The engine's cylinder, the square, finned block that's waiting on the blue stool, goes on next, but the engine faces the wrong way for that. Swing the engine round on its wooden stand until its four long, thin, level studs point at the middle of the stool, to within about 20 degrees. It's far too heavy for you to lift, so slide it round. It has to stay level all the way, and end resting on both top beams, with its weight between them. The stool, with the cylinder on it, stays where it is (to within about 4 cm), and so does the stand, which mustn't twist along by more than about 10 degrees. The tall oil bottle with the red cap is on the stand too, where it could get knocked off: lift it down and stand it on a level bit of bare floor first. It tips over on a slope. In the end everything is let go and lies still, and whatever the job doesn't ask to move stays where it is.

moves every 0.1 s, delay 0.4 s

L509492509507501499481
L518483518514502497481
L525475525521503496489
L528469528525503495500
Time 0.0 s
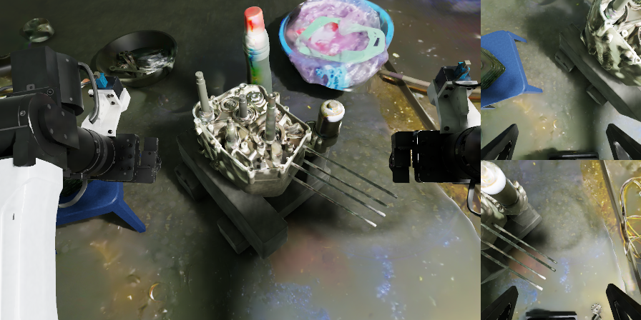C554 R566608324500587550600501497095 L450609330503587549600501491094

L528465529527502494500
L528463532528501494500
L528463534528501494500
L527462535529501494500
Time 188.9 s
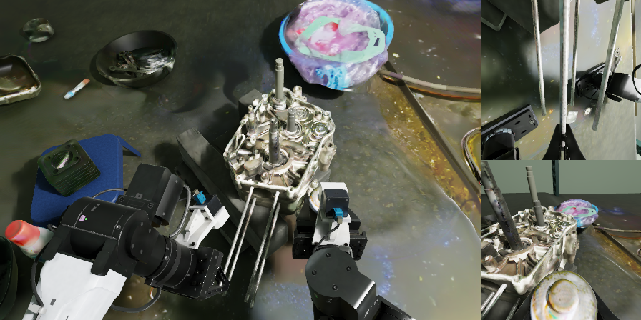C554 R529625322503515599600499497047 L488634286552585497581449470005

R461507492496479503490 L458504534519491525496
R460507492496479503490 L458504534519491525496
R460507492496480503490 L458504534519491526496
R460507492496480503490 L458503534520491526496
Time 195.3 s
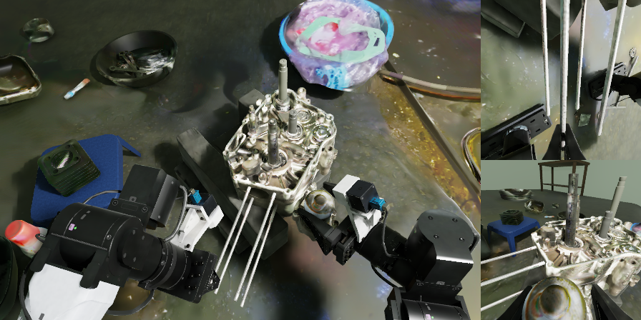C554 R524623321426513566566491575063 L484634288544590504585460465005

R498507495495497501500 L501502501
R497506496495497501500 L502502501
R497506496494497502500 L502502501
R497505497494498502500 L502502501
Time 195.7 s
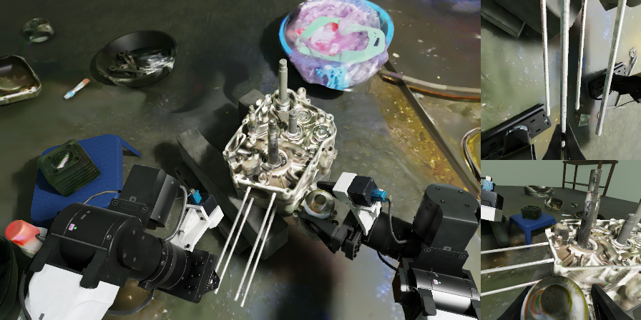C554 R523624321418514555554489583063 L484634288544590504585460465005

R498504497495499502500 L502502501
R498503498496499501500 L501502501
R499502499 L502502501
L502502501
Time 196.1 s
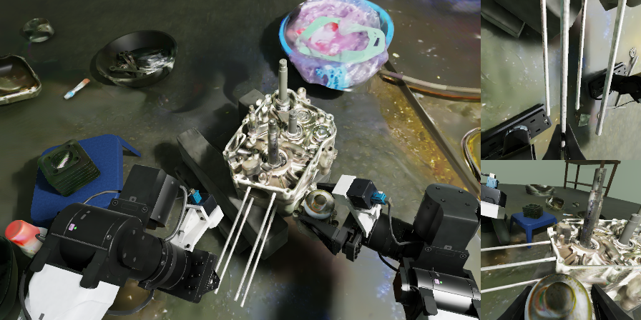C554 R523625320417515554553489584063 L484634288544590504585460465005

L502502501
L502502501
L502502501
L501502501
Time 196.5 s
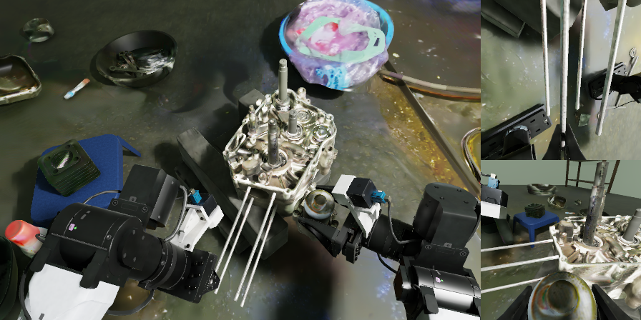C554 R522625319416516552552493585063 L484634288544590504585460465005

L502502501
R500499500501500500460 L500500501501499500496
R500499500501500500460 L498497501503499501496
R501499502501501500460 L497495501505498502496
R502500502501502500460 L496494500505498502496
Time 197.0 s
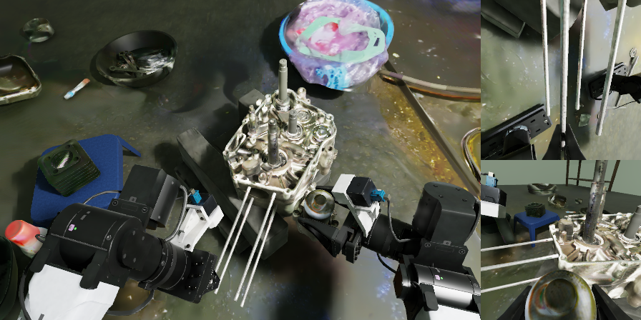C554 R522626319416517552552494585063 L484634288544590504585460465005

R502499502501502500460 L496494500505498502496
R502499502 L496494500504499501496
R502499502 L496494500504499501496
R502500502 L496494500504499501496
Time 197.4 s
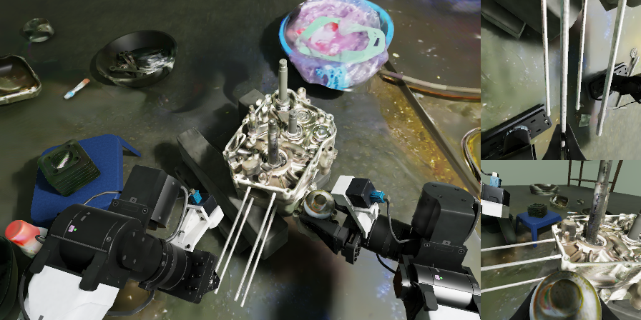C554 R522626319415516551551494586047 L484634288543590505585461464005

R502500502 L497494500504499501496
R501500502 L496494500504499501496
L496494500504499500496
L497494500503499500496
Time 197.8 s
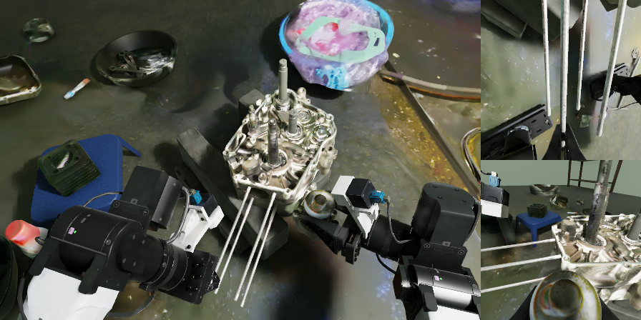C554 R522626319416516551551494586047 L484634288543590505585462464005

L497494499503500500496
L497494499503500500496
L497494499503500500496
L497494499503500500496
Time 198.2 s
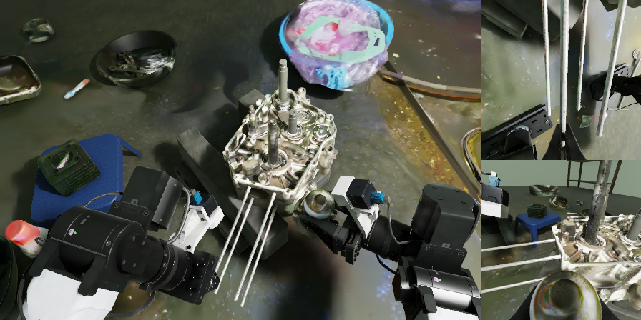C554 R522626319416515551551494586047 L484634288542590506586462464005

L497494499503499500496
L497494499503500500496
L497494499503500500496
R495500495498496501490 L495489509509498501496
R489500489497491503490 L493485520514497502496
R483501483495486505490 L492480530520496503496
R479501479494482506490 L490476539526495504496
R479500479495483506490 L489476539526494504496
R479500478495484506490 L488476538525495505496
R479500478495484506490 L487476538525495505496
R479500478495485506490 L486476538525495505496
R478500478495485506490 L485476538526495506496
R478501478495485506490 L485476538526495506496
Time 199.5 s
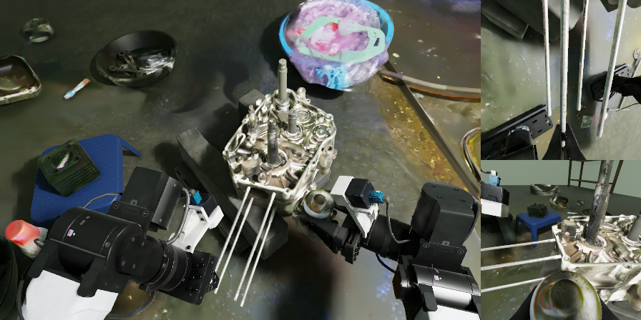C554 R522626319415516551550493586047 L484634288542591506586463464005

R479502479494485507490 L485476538526495506496
R479503479494486507490 L485475538526495507496
R479502479494486507490 L484475538525495507496
R479503479494486507490 L484475537525495507496
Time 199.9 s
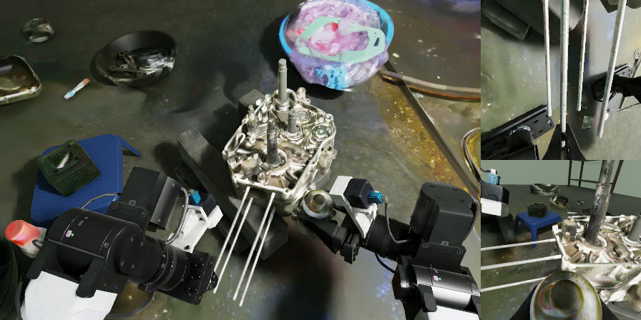C554 R521626319415516551550492586047 L483634288541591508586464464005

R478503479493486507490 L484475537525495507496
R478503479493486507490 L484475537526495507496
R479503479494486507490 L483475537525495507496
R479503479494486506490 L484475537525495507496
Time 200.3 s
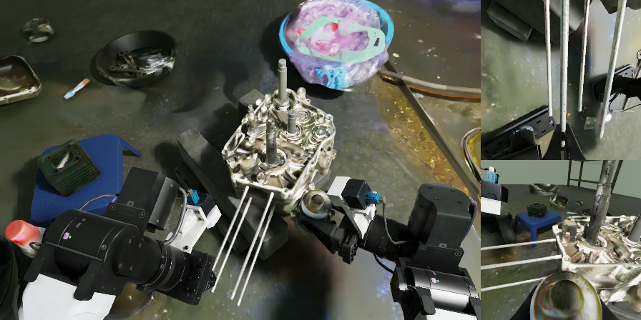C554 R521626319416516551551492586047 L482634288540591509586466463005

R479503479494486506490 L484475537525495507496
R479503479494486506490 L483475536525495507496
R479503479494486506490 L483475537525495507496
R479504480494486506490 L483474536525495507496
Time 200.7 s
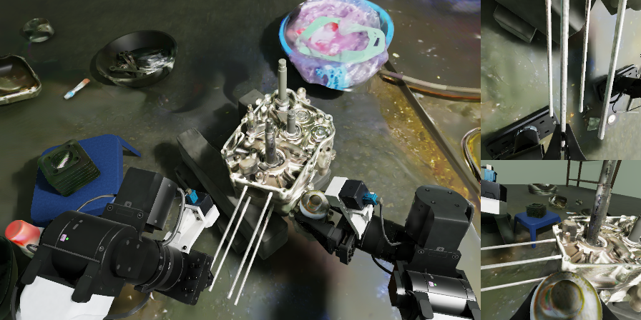C554 R520626319416516552552492585047 L481634289538592511587468462005

R479504480494486506490 L483474536525495508496
R479504479494486506490 L482474536525495508496
R478503479494486506490 L482474536525495509496
R478504480494486506490 L481474536524495509496
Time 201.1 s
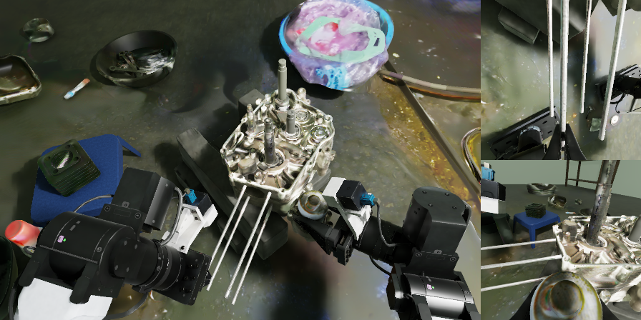C554 R519626319417516553553492585047 L480634289537592512587470461005

R478504480494486506490 L481474536524495509496
R478504479494486505490 L481474535524495509496
R478503479494486505490 L481474535524495510496
R478504479494486505490 L481474535523495510496
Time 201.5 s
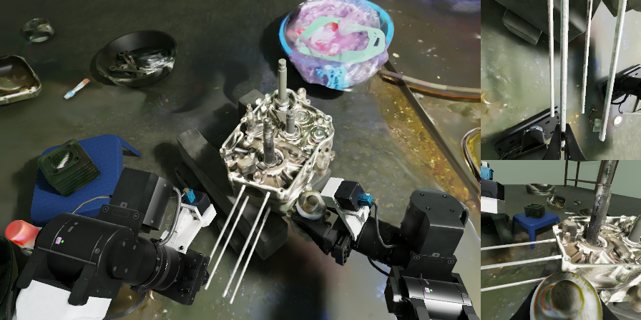C554 R518626319418516554554492584047 L479634290535593514587473460005

R478504480494486505490 L481474535523495510496
R478504480494486505490 L480474535523496510496
R478504480494486505490 L480474535523496510496
R478504479495486505490 L480473535523495511496
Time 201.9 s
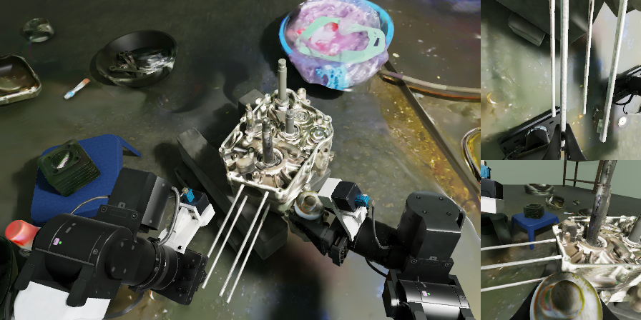C554 R518626319418516555555492583047 L478634290533593515588475459005

R478504479495486505490 L480473534523495511496
R478503479495485505490 L480473534522495511496
R478504480495485505490 L479473534522495511496
R478504479495485505490 L479473534522496512496
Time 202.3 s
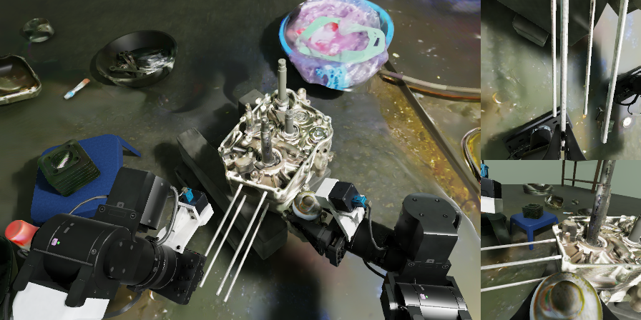C554 R517626319419516556556492583047 L477634291531594516588478457005

R478503479495486504490 L479473534522496512496
R477503479495486504490 L478473533522496512496
R477503479495486504490 L478473532521496512496
R478504480495485504490 L479473532521496512496
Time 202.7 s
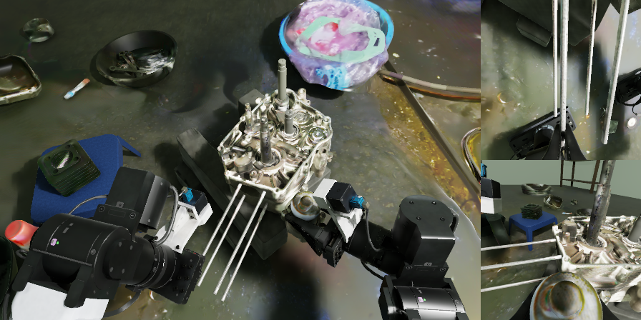C554 R516626319420516557557492582047 L476634291529594517588481456005

R478504480495485504490 L479473531521496511496
R478503479496485504490 L479473530520496511496
R477503479496486504490 L479473530520496512496
R477503479496486504490 L479473529520496512496
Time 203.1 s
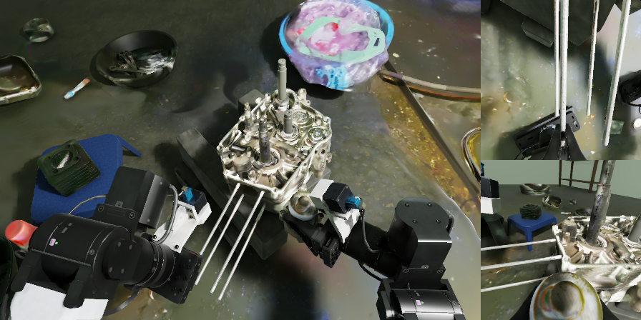C554 R516626319420516558558492581047 L475634292526595519588484455005

R480503483496488504490 L482477525517497510496
R484503486497489503490 L485480520514497508496
R486503488497490503490 L488483517511498506496
R487503489498491503490 L489484515510498506495
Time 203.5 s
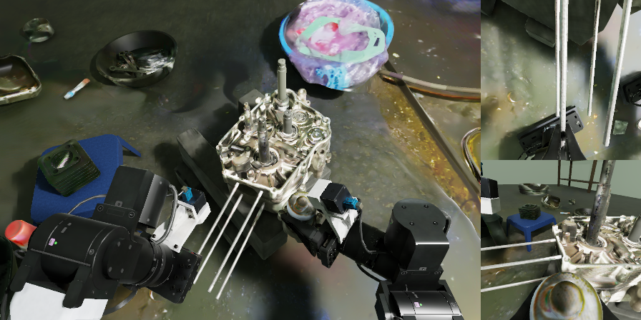C554 R515626319421516559559492580047 L473634292524595520588488454005

R488502491498492502490 L490486514509498505495
R489502492498493502490 L491488512508499505495
R491502494499494502490 L493489510506499504495
R492502496499495501490 L494491508504500504495
R492502496499495501490 L494491508504500504495
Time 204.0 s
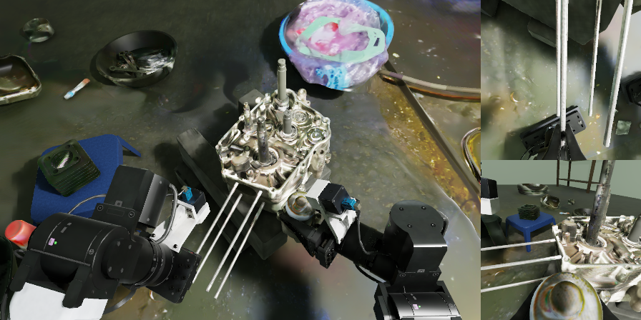C554 R515626319422516560559492580047 L473634293523595520588489454005

R492502495499495502490 L494491508505500504495
R491502495499494502490 L494491508505500504495
R491502495499494502490 L494491508505500504496
R491502495499494501490 L494491508505500504496
R491502495499494501490 L494491508505500504496
R491502495499494501490 L494491508505500503495
R491502495499494502490 L494491508505499503495
R491502495499494502490 L494491508505499503495
R491502495499494501490 L494491508505499503495
R491502495499494501490 L494491508505499503495
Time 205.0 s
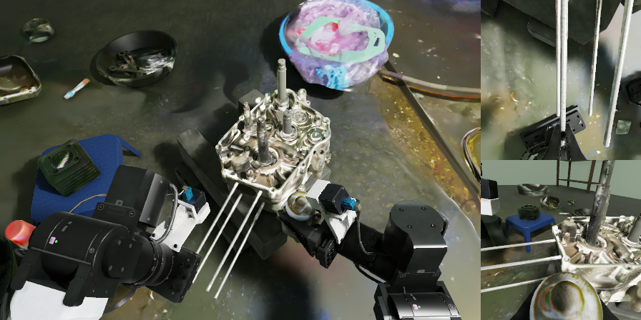C554 R515626319422516560560492580047 L473634293523595519588489454005

R491502495499494501490 L494491508506499503495
R491502495499494501490 L494491508506499503495
R491502495499494501490 L494491508506499503495
R487503489497489502490 L492482517514497504495
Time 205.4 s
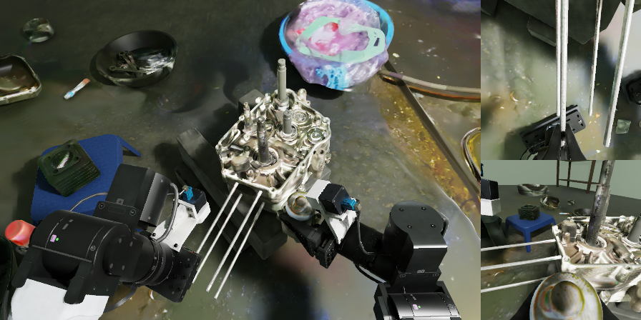C554 R515626319422516560560492580047 L473634293523596519588488454005

R482503483496484503490 L490472527522495505495
R481503484496485502490 L489469530524495505495
R481503485496486502490 L487466533526495505495
R481503485496486502490 L486467533526495505495
R480503485496487502490 L485467533526496505495
R480503485497487502490 L485467533525496504495
R480503485497487502490 L484467533525496504495
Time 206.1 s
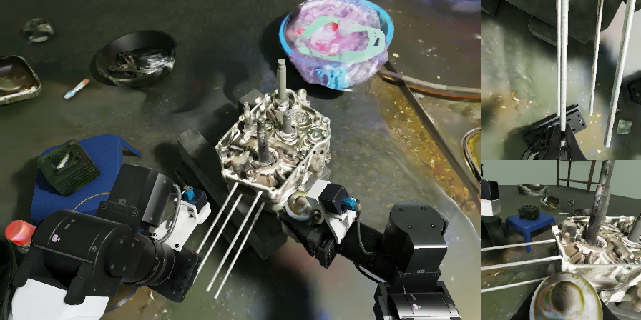C554 R514626319422516560560492580047 L473634293521596519588490454005

R480503485497487502490 L485467533524496504496
R481503485497488502490 L486467532524496504495
R481503485497488502490 L486467532523496503495
R481503485497488502490 L486467532523496503495
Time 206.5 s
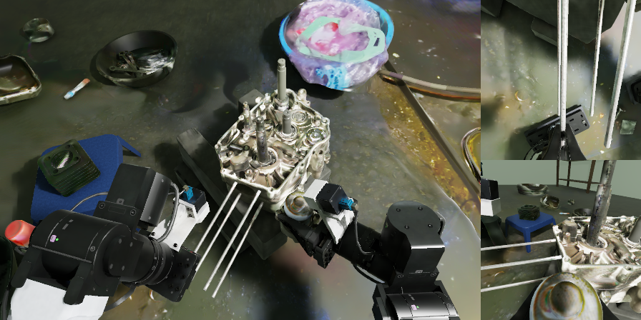C554 R513626319422516560560492580047 L471634293520596521588492452005

R482503486497488502490 L487468532522496503495
R500500500500500500490 L500500500500500500495
L500500500
L504500498
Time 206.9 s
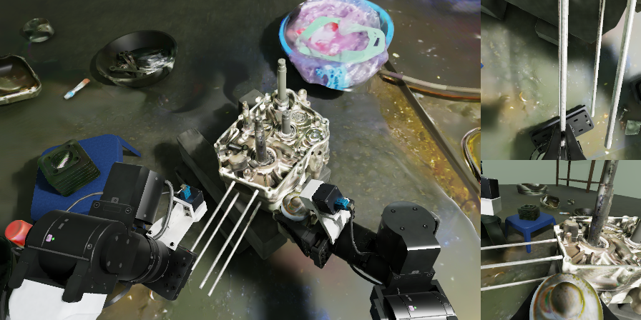C554 R512626319422516560560492580047 L470634294519596522587494451005

R498501498 L504499499
R495500497500497500490 L502496501502498500495
R493499496500496501490 L501494502503498499495
R493499497500496501490 L501494502503498499495
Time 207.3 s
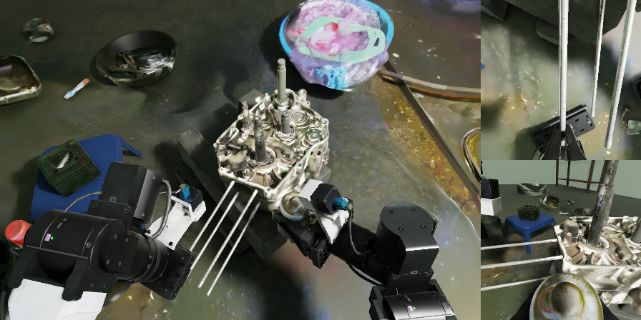C554 R512626319422516560560492580046 L470634294519596522587494451005

R492498496501495501490 L500491504505498499495
R490497495501494501490 L499489505506497499495
R490497495501494501490 L499489505506497499495
R490497495501494501490 L500489504506498499495
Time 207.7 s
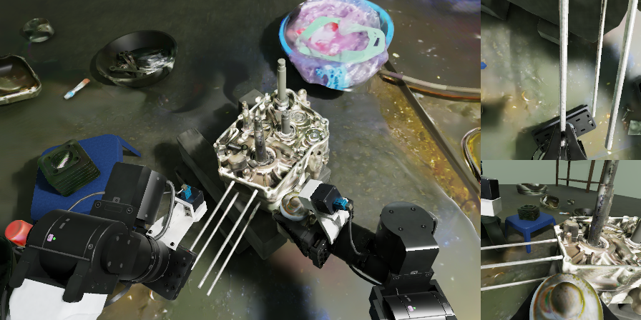C554 R512626319422516561560492580046 L470634294517596522587496451005

R490497495501494501490 L500489504506498499495
R490497495501494501490 L500489504506498498495
R490497495501494501490 L500489504506498498495
R490497495501494501490 L500489504506498498495
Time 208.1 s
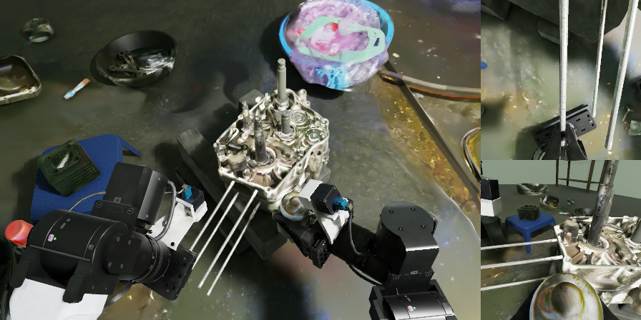C554 R512626319422516561560492580046 L470634294516596522587497451005

R490497495501494501490 L500489504506498498495
R490497495501494501490 L500489504506498498495
R490497495501494501490 L500489504506498498495
R490497495501494501490 L500489504506498498495
R490497495501494501490 L500489504506498498495
R490497495501494501490 L500489504506498498495
R490497495501494501490 L500489504506498498495
R490497495501494501490 L500489504506498498495
R487495491501491502490 L498484510510497499495
R483493487502488503490 L496479515514496500495
R479491483502485503490 L494474521518496501495
R476489479503482504490 L491469526521495502495
R476489479503482504490 L491470525520495502495
R476489480503483504490 L491470524520495502495
R476489480503483504490 L491471524519495501495
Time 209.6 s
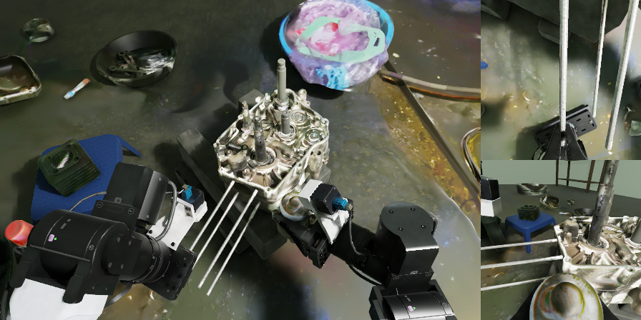C554 R512626319422516561560492579046 L470634294516596522587497451005

R477489480503483504490 L491471524519495500496
R477489480503483504490 L492471524518495500495
R477489480503483504490 L492471523518495500495
R477489480503483504490 L492471523517495500495
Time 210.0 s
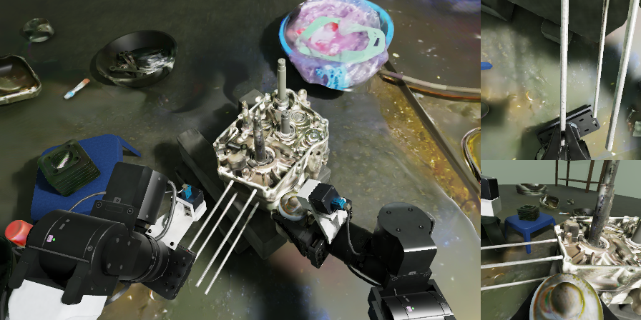C554 R511626319422516561561492579046 L469634295514596524587500450005

R478489480503483503490 L493471523517495499495
R478489480503484503490 L493472523517495499495
R478489480503484503490 L493472522516495499495
R479489480503484503490 L493472522516495499495
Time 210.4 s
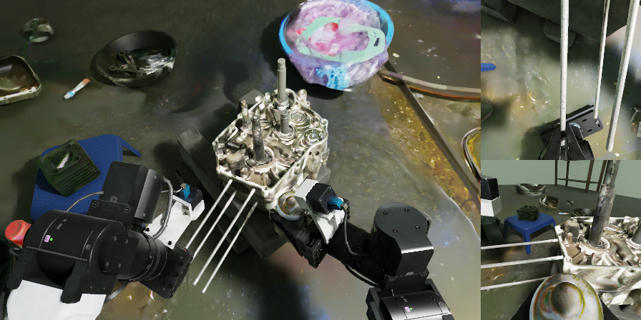C554 R510626319423516561561493579046 L467634296513596525586502449006

R479489480503484503490 L494472522516495499495
R479489480503484504490 L494472522515495499495
R479490481503484504490 L494472522515496499495
R479490481503485503490 L493472522515496499495
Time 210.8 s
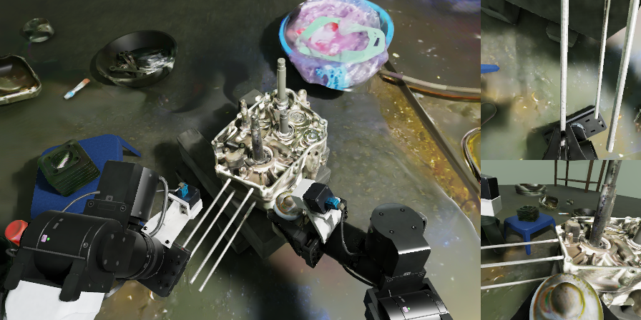C554 R510626319423516562561493579046 L466634296513596526586503448006

R479490481503485503490 L493473522515496499495
R479490481503485503490 L493473522515496499495
R479491481503485503490 L494473521515496499495
R479491481503485503490 L494473521514496499495
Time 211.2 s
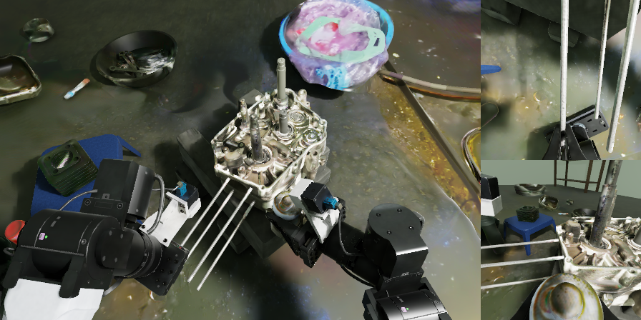C554 R509626320423516562562493578046 L465633297512596526585503447006

R479491481503485503490 L494473521514496499495
R479491481503486503490 L493473521514496499495
R479491481503486503490 L493473521514496498495
R479491481503486503490 L494473521514496498495
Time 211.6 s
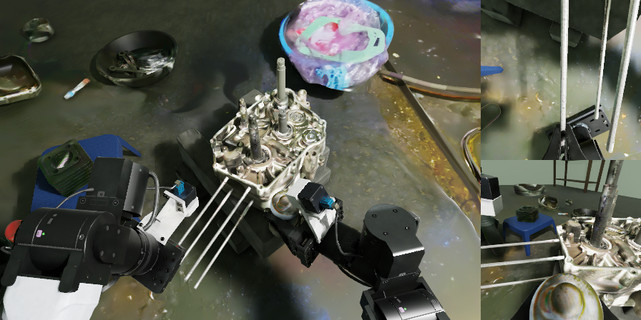C554 R508626320424516563562493578046 L464633298512596526584504446006

R479490481503485503490 L494473520514496499495
R480490481503485503490 L494473520514495499495
R479490481503486503490 L494474520514496499495
R479490482503486503490 L493474521513496499495
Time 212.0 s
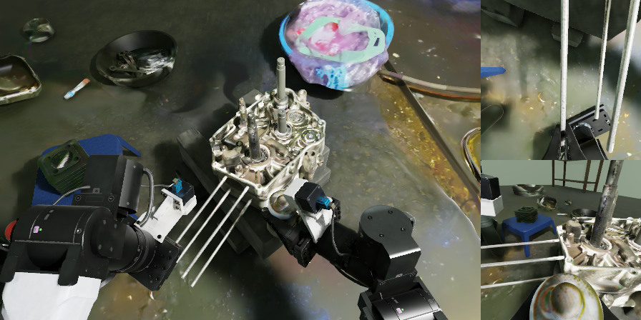C554 R507625320424516564563493577046 L463633299512596526583504445006

R479490482503486503490 L493474521513496499495
R479490482503486503490 L493474520513496499495
R479490482503486503490 L493475520513496499495
R500500500500500500490 L500500500500500500495
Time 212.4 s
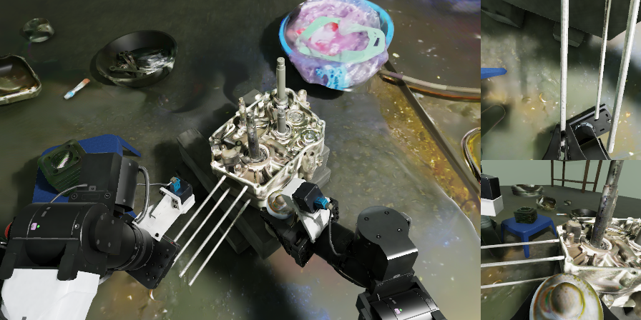C554 R506625320425516564564493576046 L462633299512596526583504444006

R500500500 L500500500500500500496
L505500497
R499500498 L509499495
L512499492
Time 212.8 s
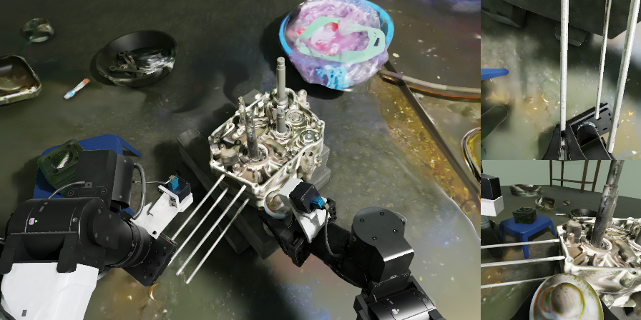C554 R506625320426516565565493576046 L461633300512596525582505443005

R499499498 L516499490500499497496
R498499498 L520499487500499495495
R498499498 L524499485500499493495
R498499498 L528498482499499490496
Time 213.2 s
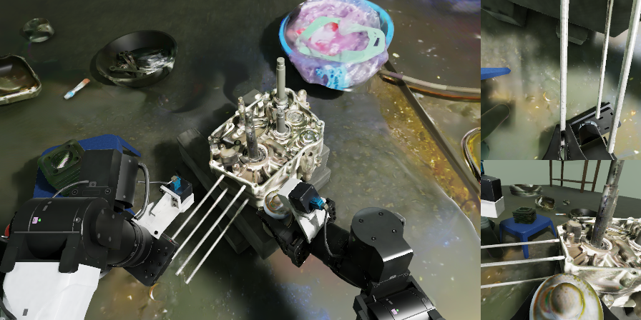C554 R506626320426516565565493576046 L461633300507596525582509443005

L532499480498500487495
L535499478497501484495
R498499500 L539499476496501482495
R498498500 L547498472495503479496
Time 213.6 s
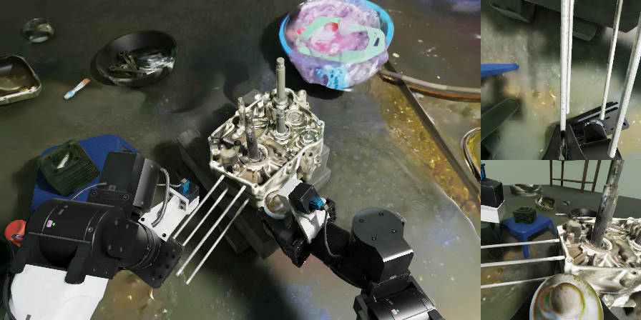C554 R506626320425516565564493576046 L461634300497596528582519445005

R499498500 L547498471495502480495
R497496499 L545499473493503477496
R495496499 L542499476492505476496
R495496500 L542499476492505475496
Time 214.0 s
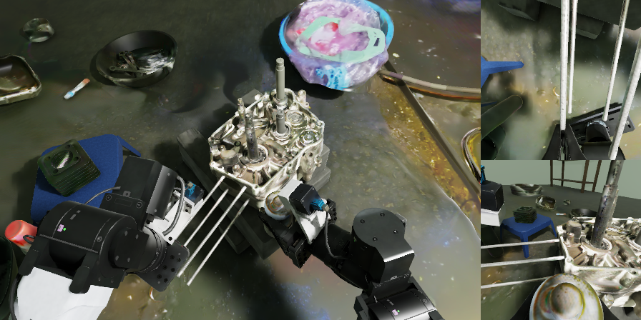C554 R506626320425516565564492576046 L461634299490594531581526448005

R494496500 L541499477491505474496
R494496500 L541499477491506474496
R494496500 L541499477491506474496
R494496500 L533499482491506474496
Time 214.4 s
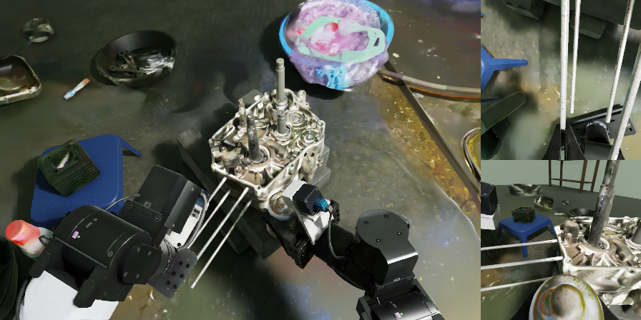C554 R507626320426516566565493575046 L463634298487594533581529450005

R494496500 L526499486491506474496
R494496500 L527499486492506475496
R494496500 L522498489493507478496
R494495500 L517499492494505482496
R494496500 L514499494495505483495
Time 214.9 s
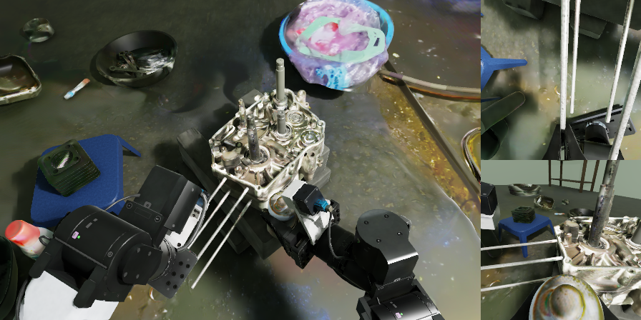C554 R507626320426516566565492575046 L463634298490595531582525449005

R495496500 L514499494496505486495
R495496500 L511499496497505488495
R495496500 L509499498497504490495
R495496500 L506499499497504491495
